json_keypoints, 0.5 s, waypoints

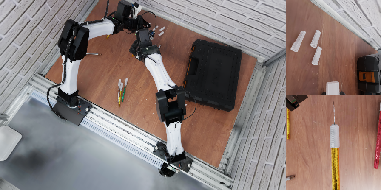R 405 125 113, 31 52 -79, 6 -84 -53, 6. L 580 142 103, 62 -61 -50, 7 -59 80, 13. Camera 11 -130 908, 23 12 -97, 47 -88 0
{"right": {"points": [367.7, 61.9, 208.1, 404.2, 135.8, 119.8, 405.8, 113.4, 105.7]}, "left": {"points": [505.6, 214.8, 163.7, 580.7, 132.4, 116.4, 578.3, 151.6, 90.3]}}

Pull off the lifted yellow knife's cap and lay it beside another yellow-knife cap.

{"right": {"points": [368.2, 62.3, 208.6, 404.3, 133.1, 118.1, 405.5, 116.1, 107.5]}, "left": {"points": [518.7, 222.5, 157.3, 589.9, 142.7, 102.0, 587.9, 154.8, 85.7]}}
